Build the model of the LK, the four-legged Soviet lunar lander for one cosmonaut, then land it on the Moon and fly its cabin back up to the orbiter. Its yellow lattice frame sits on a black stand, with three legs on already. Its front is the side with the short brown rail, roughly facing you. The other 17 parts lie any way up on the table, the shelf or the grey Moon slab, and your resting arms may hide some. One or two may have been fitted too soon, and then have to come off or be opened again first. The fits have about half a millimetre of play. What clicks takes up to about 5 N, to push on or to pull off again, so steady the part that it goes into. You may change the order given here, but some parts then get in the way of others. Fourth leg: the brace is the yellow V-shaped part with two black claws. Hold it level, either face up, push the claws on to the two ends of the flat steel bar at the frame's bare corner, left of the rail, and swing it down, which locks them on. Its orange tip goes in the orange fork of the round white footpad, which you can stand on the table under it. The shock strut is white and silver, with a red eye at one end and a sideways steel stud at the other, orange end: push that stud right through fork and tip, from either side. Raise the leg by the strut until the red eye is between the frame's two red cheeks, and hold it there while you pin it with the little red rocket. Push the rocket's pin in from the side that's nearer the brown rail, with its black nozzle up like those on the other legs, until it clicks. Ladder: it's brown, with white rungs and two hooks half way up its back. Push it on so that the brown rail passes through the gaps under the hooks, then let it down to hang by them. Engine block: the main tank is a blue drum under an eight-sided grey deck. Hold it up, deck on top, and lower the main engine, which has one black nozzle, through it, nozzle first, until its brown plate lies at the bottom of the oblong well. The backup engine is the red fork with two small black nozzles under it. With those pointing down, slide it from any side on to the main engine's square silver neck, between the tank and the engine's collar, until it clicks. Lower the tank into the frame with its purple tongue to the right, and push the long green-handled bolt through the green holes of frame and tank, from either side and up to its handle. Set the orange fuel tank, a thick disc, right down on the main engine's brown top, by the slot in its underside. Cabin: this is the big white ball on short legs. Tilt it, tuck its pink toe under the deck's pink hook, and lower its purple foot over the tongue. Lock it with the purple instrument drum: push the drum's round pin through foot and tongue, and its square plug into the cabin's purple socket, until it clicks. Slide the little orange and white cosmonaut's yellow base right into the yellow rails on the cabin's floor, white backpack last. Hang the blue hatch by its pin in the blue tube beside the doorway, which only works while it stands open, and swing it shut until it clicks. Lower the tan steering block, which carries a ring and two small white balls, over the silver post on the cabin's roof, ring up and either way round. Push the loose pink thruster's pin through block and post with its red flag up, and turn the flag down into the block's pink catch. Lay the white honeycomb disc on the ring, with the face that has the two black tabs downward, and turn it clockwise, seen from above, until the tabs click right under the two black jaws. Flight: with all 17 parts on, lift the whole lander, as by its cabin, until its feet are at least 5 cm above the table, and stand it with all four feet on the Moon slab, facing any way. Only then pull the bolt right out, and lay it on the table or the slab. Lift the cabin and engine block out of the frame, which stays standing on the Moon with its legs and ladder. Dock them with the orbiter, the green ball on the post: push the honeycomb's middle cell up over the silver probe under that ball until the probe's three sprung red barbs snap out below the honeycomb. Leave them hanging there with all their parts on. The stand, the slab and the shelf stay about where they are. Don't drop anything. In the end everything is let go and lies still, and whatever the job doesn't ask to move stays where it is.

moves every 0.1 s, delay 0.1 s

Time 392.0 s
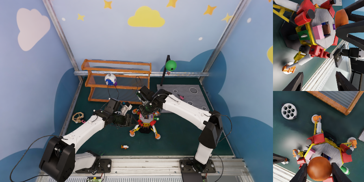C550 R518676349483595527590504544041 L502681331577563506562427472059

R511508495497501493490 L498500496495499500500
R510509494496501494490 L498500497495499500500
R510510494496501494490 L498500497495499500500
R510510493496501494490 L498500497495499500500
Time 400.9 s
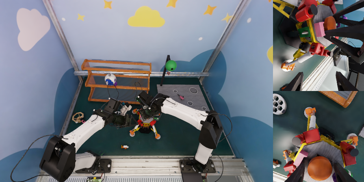C550 R521684347489596526591500541052 L502681330577563504562425475059

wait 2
R502501498498500499500
R504502496498500498500
R506497495498502497500
R508492495498505497500
R517483497501513498500
R526477499504520499500
R547478498507530498500
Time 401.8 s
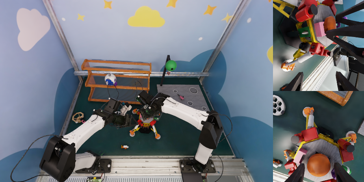C550 R523681347491596527594499534052 L502681330577563504562425475059

R563482495508538498500
R577491495509544497500
R584497498509548496500
R584502502511550496500
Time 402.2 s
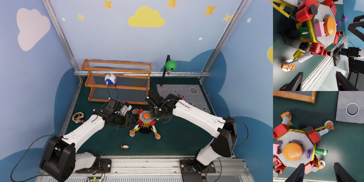C550 R543676344504594535600497497052 L502681330577563504562425475059

R584504503513550496500
R584508504515549496500
R584510504516549496500
R583514505518548495500
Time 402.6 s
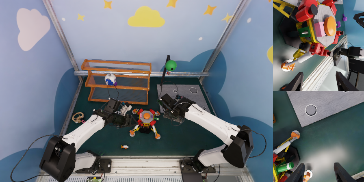C550 R569678343525589538586497449052 L502681330577563504562425475059

R581516507519547495500
R580519507521546494500
R581520508522545494500
R582522509523545493508
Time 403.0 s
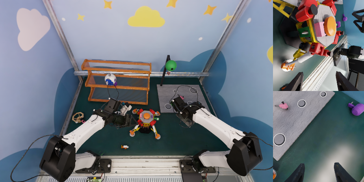C550 R594686342547582533552504415052 L502681331577563504562425475059

R583522509523545492508
R584524507521544491508
R585529505517542490500
R577531499511536491505
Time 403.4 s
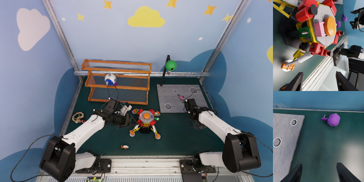C550 R621696342564574519507518402062 L502681331577563504562425475059

R569531496506529492500
R549524494503519493500
R534520491499511494500
R518511493498505495500
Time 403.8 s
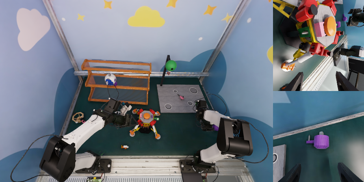C550 R638705339570571504482523404065 L502681331577563504562425475059

R510506496497502496500
R507503496497501496500 L498502500500500501500
R506503495496500497500 L496504499501500503500
R506503494495501497500 L490502506505499506500
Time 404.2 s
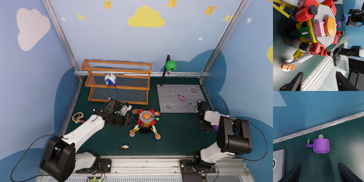C550 R639705340571571505481525405065 L502681331577563504562426475059

R505503493495501497500 L484499513508498509500
R505503493495501497500 L474490528515495511500
R505504493494501497500 L467482540520493513500
R505504493494501497500 L459475551524491515500
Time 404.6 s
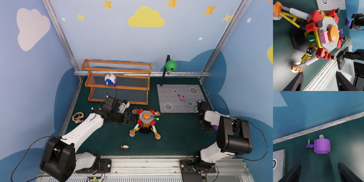C550 R639705340571571505481525405065 L496678339572567517569433471059

R505503493495501497500 L455469557527490516500
R505503493495501497500 L453467561529489517500
R505503493495501497500 L452468562528488518500
R505503493495501497500 L452468563528487518500
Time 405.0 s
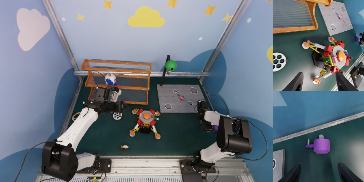C550 R639706340571571505481525405065 L482667358559567545581453465059

R505503493495501497500 L451464565530487518500
R505503493495501497500 L451460566532487518490
R504503494495500498500 L451456567532486518490
R503502495496500498500 L454458566531486517487
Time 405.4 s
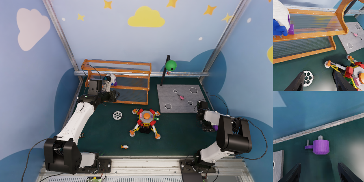C550 R640706339572570503481523405065 L468657378541559570591475468050

R502501496 L455460564529486516492
R501501497 L462471558523488513489
R501501497 L469480552518490510493
R500501498 L483490541512494507500
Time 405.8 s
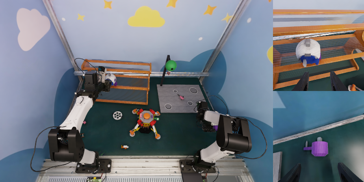C550 R640706339573569502481522404065 L456650396525546585597493476036

R500501498 L494497531507497505500
R500502498 L499496519505499503500
R500502498 L500493511505499503500
R500502498 L499492505505500502500
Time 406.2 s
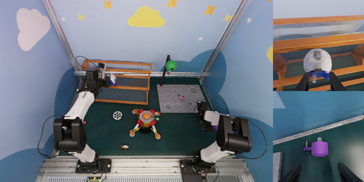C550 R640706339573569502481522404065 L454651403522544587597496478036

R500502498 L500492504504500502500
R500501498 L500493503503500502500
L501494503503500502500
L501494503503500501500
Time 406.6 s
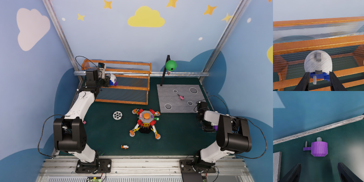C550 R640706338573569501482521404065 L454650403522543588597497477036

L500495503
L500495503
L501495502
L500495502
L500495502
L500495502
L501495502
L500495502
L500496502
L500496502
L501496502
L501497502
L500497502
L500497502
L501497502
L501497501
L501497501
L500497502
L500497502
R504503502502500500508 L501498506502499501494
R507506504503499500508 L502500510503499502494
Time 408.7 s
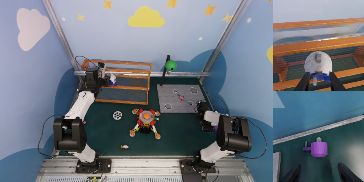C550 R640706338573569501481521404069 L454650404522542588597497477034

R509508504503499501505 L502502514503499502500
R509509507503498501500 L502504515
R509509508503498501500 L503503516
R508511509503498502500 L505501515
